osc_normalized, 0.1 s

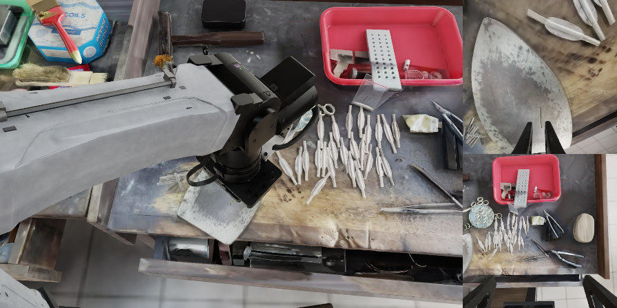R 271 -296 298, 46 0 -89, -1 -100 0, 95. L 232 18 41, 1 -1 -100, -64 -76 0, 15. Camera 54 0 551, 41 6 -91, 8 -100 -4

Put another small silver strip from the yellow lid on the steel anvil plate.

[0.000, 0.000, 0.000, 0.000, 0.000, 0.000, -1.00, 0.091, 0.009, 0.007, -0.005, -0.010, -0.013, 0.56]
